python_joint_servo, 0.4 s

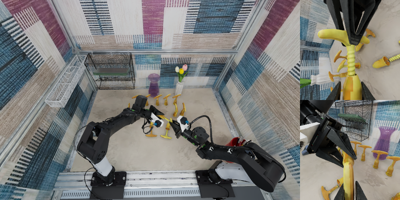R joints 36 73 13 59 -9 -1, 273 -71 188, 70 71 -4, 71 -70 0, 13. L joints -30 96 64 -9 43 96, 321 -16 182, 12 -87 -48, -48 37 -79, 28. Camera -113 60 883, 63 0 -78, -1 -100 -1
right.servo_j([0.635, 1.272, 0.220, 1.025, -0.153, -0.014])
right.gripper.move(0.013)
left.servo_j([-0.531, 1.673, 1.117, -0.151, 0.749, 1.680])
left.gripper.move(0.028)

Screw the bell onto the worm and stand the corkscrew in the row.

right.servo_j([0.636, 1.269, 0.222, 1.011, -0.152, -0.009])
right.gripper.move(0.009)
left.servo_j([-0.474, 1.817, 0.920, 0.441, 1.027, 1.242])
left.gripper.move(0.000)
